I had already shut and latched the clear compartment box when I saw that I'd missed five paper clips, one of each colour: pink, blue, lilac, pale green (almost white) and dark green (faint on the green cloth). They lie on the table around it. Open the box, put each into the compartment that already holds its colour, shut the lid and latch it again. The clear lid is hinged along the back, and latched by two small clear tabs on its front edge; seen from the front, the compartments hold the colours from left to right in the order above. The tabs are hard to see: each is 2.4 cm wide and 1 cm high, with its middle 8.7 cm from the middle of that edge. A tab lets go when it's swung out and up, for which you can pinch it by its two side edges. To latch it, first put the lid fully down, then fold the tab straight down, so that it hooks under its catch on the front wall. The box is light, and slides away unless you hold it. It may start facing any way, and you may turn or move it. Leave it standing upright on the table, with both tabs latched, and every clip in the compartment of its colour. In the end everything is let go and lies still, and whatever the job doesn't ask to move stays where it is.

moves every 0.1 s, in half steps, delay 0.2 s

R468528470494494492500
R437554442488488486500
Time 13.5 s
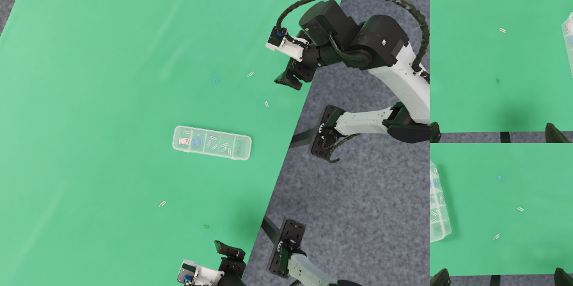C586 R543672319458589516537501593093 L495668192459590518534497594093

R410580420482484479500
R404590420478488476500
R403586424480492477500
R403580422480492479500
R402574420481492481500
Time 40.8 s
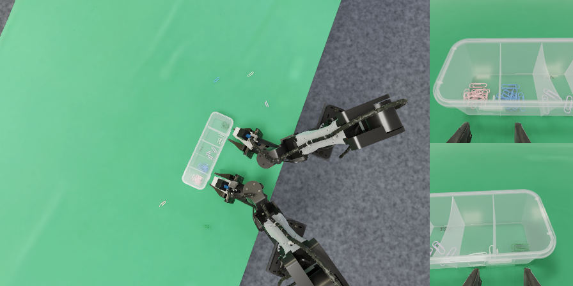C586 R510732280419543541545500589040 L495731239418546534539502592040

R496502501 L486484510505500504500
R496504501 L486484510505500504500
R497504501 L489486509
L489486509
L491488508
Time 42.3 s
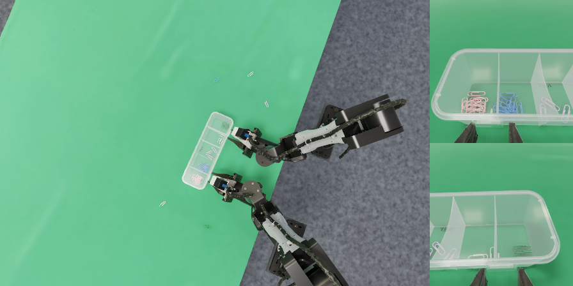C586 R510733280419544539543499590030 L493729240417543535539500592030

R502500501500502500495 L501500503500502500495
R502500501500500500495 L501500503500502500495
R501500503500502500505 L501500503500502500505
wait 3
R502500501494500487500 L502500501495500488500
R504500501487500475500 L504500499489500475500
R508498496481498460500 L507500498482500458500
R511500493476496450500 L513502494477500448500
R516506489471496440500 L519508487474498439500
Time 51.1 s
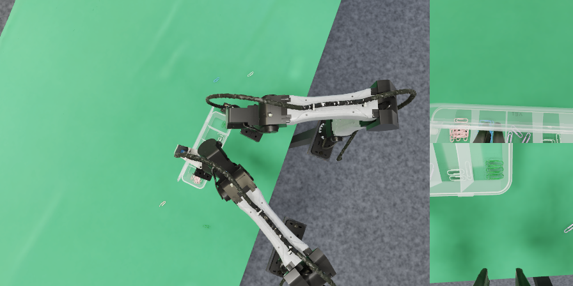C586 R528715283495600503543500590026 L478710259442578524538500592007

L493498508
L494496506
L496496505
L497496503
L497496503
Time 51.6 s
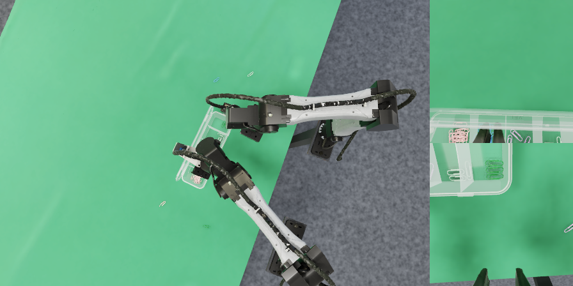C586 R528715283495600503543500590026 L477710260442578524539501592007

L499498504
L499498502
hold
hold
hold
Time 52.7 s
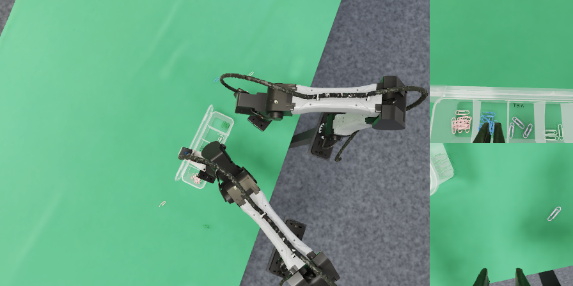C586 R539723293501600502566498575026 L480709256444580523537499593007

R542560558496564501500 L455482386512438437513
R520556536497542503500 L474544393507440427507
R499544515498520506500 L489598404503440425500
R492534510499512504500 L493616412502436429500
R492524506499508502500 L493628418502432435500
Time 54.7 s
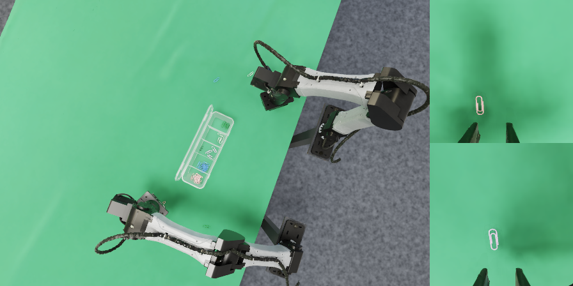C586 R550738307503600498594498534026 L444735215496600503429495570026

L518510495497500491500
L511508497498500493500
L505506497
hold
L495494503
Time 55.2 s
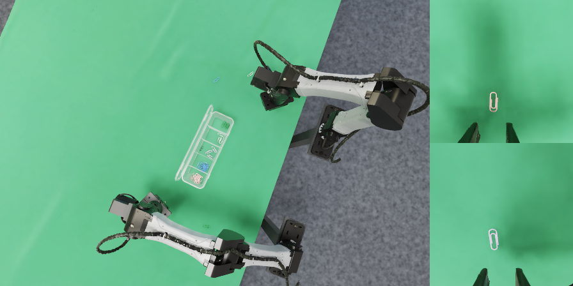C586 R550738307503600498594498534026 L448736214503600500428502569026

L495492503
L495494503
L495494503
L493494502
L495494503
L496494501
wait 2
R498510506500498500500
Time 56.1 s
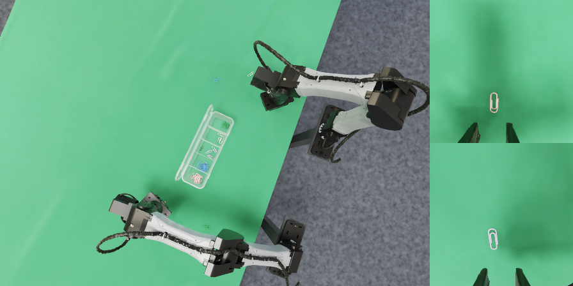C586 R550738307503600498594498535026 L448736214503600500428502569026

R497522510500496500500
R496530513502494501500
R493530515501494503500
R494524513503496503500
R492522510503496505500
R495522509
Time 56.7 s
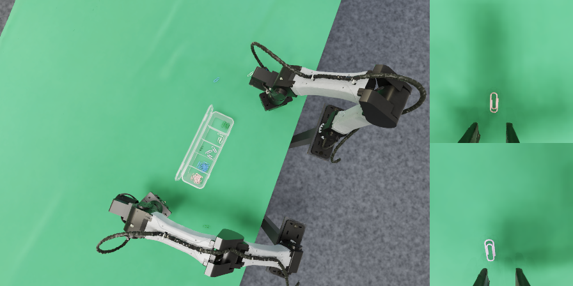C586 R551742308505600496593497537026 L448736214503600500428502569026

R496520507
R496520505
R496518505
R496518505
R499518504
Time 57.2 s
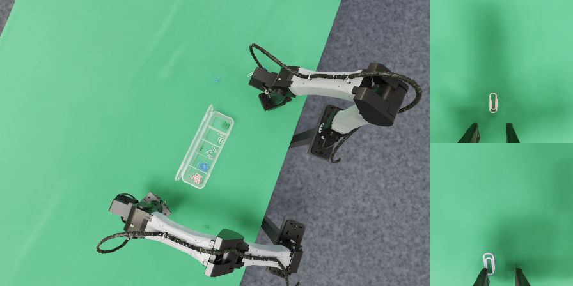C586 R550744308504600497592497539026 L448736214503600500428502569026

R499518504
R499518504
R499518504
R499518504
R499518504
R499518504
R499518504
R499518504
R496482507
R494446511
R490446511
R492456510
R501476503
R506488500
R501488503
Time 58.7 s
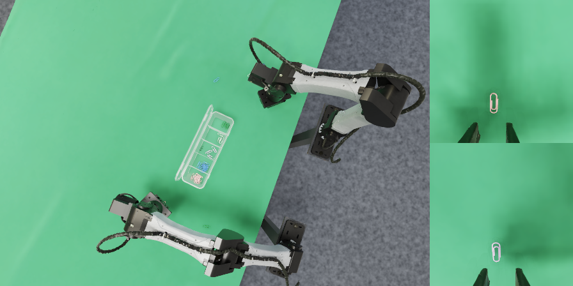C586 R549739309503600497592498539026 L448737214503600500428502569026

R499488504
R496490505
R496492505
R497496503
R497498503
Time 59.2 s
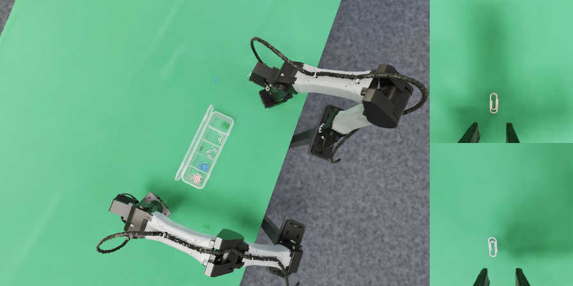C586 R550738309504600497592498539026 L448737214503600500428502569026

R497498501
hold
R497498501
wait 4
R500512500
R501522498
R503532499
R506538496
R508536494
R508536496
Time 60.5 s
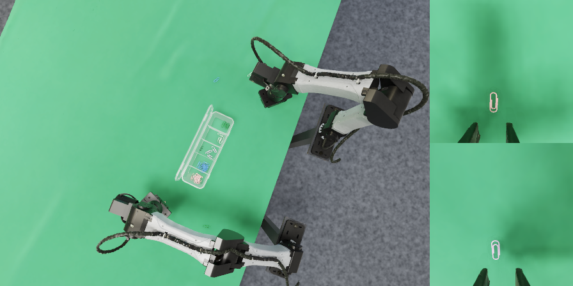C586 R549739310501600498592499538025 L448736214503600500428502569026

R508538496
R510538495497502495500
R510538495497502495500
R508536494
R508532494
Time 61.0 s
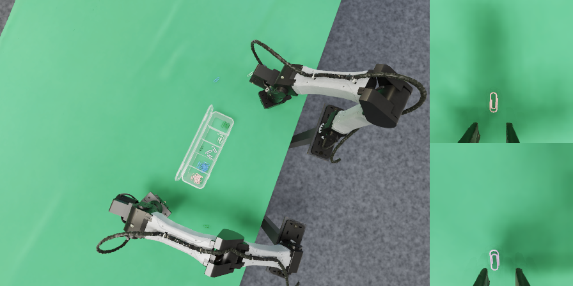C586 R549742310501600498592500538025 L448736214503600500428502569026

R508530494497502495500
R510526495497502495500
R511524493498502493500
R513522494498502493500
R513522494498502493500
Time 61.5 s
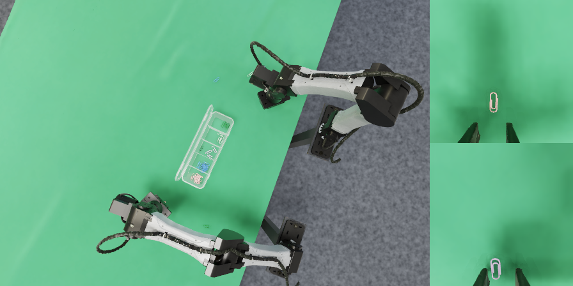C586 R548744310500600499592500538025 L448736214503600500428502569026

R513522494498502493500
R511518493497502495500
R508514494
R510512495
R510514495497500495480
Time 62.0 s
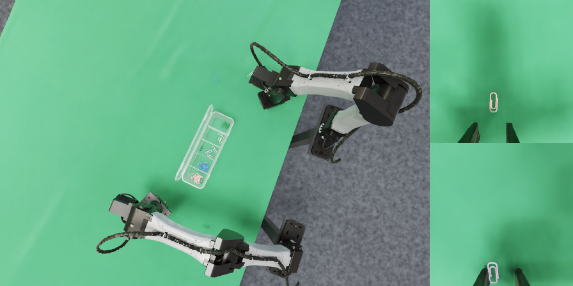C586 R549745310501600499593499538025 L448736214503600500428502569026

R511514493497498495480
R509512492497498497491
R507508492
R507508492
R507510492
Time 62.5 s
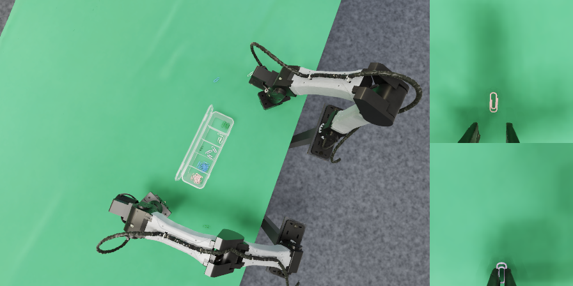C586 R549745310502600499593499537007 L448736214503600500428502569026

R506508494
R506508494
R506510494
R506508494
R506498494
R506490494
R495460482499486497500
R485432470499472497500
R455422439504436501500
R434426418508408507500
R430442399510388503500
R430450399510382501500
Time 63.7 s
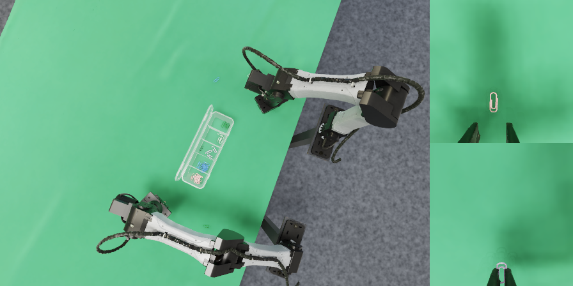C586 R544738304502600500584498554004 L448736214503600500428502569026

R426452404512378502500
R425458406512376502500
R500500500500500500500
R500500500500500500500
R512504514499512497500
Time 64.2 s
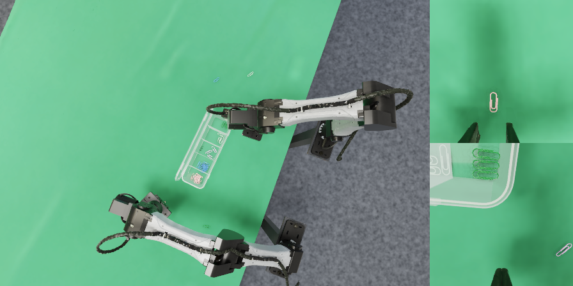C586 R529730285495600506528496596002 L448736214503600500428502569026

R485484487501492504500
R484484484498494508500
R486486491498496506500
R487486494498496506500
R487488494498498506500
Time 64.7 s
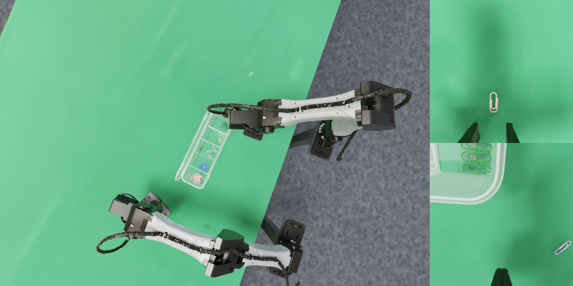C586 R532732287498600507532494594002 L448736214503600500428502569026

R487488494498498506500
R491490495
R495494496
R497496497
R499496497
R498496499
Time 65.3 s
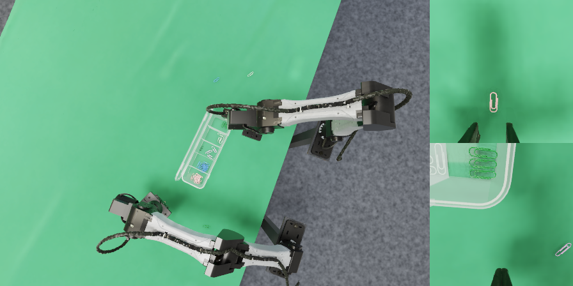C586 R530731286496600507532495595002 L448736214503600500428502569026

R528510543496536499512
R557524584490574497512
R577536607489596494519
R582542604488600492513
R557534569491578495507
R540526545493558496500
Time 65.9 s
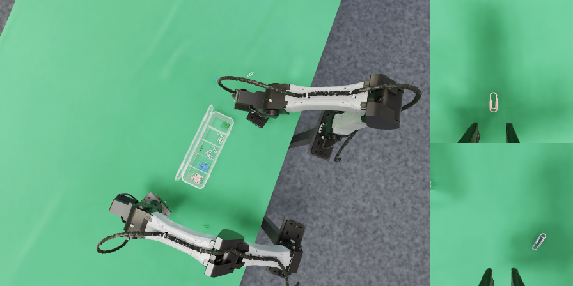C586 R538733298499600504560498580021 L448736214503600500428502569026

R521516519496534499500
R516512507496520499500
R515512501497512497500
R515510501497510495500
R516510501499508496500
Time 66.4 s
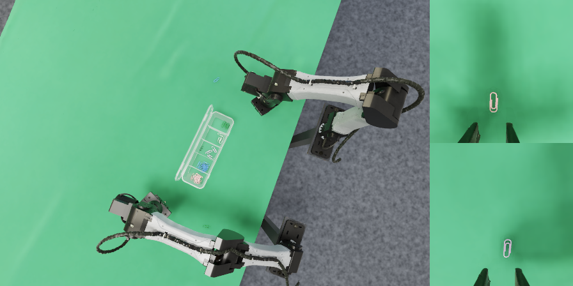C586 R542736305500600501580500560025 L448736214503600500428502569026

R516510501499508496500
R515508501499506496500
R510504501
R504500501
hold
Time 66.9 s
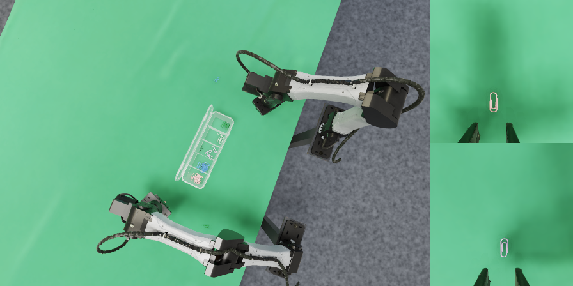C586 R543737305501600500582500558025 L448736214503600500428502569026

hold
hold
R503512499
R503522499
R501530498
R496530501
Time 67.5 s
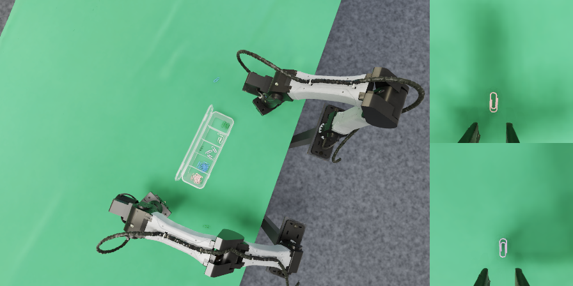C586 R544738305501600499582499557025 L448736214503600500428502569026

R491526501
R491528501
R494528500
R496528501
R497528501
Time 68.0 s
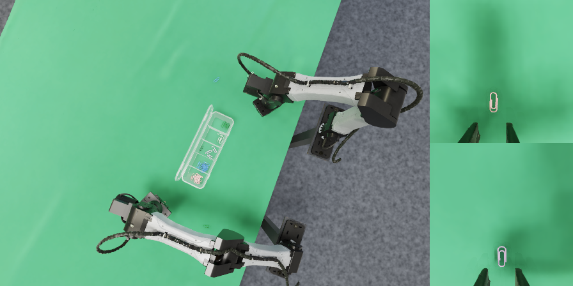C586 R544741304500600500582500557025 L448736214503600500428502569026

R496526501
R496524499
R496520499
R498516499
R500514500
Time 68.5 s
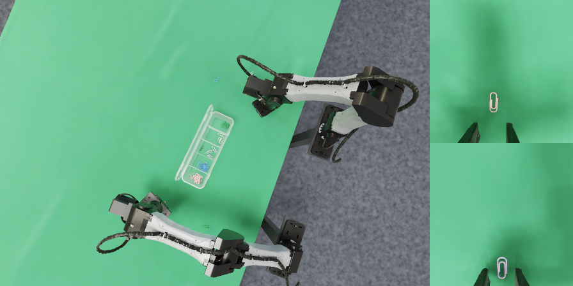C586 R544744305500600500583500556025 L448736214503600500428502569026

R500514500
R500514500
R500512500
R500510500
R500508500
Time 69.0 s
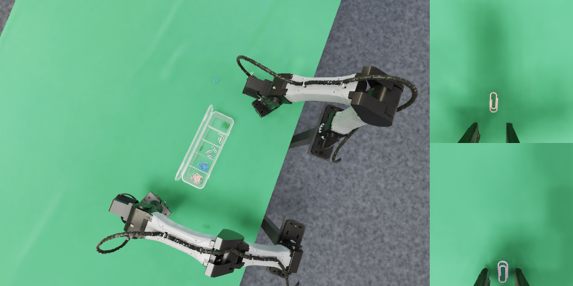C586 R544745305500600500583500556025 L448736214503600500428502569026

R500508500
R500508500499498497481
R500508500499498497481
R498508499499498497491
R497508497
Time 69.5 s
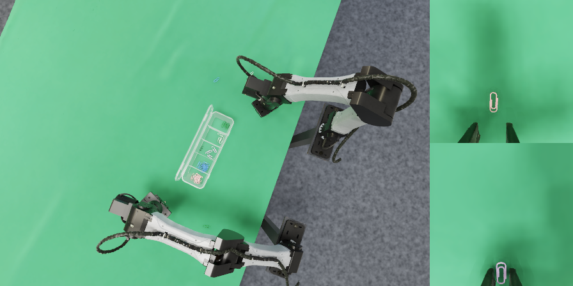C586 R544745305501600500583499556015 L448736214503600500428502569026

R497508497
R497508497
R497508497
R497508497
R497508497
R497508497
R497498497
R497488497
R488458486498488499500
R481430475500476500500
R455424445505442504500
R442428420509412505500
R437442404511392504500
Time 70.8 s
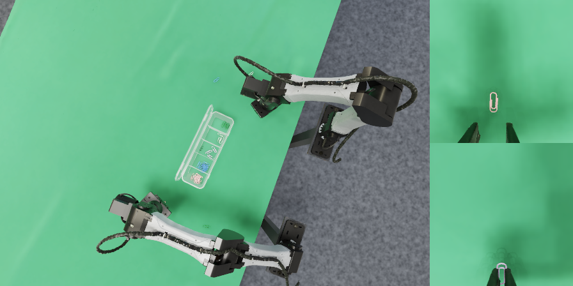C586 R542741303501600501579498561007 L448736214503600500428502569026

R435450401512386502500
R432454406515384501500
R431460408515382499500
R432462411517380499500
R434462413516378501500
